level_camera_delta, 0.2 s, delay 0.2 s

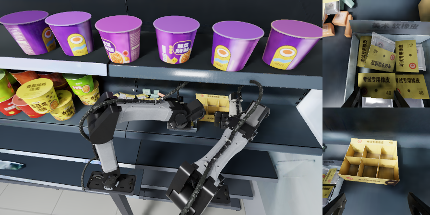R 284 544 502, 2 51 86, 100 1 -2, 92. L 82 626 527, 6 80 60, 100 -2 -8, 47. Camera 657, 0 70 71, 100 0 0

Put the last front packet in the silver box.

R499499499500500500501 L495497487498502505515
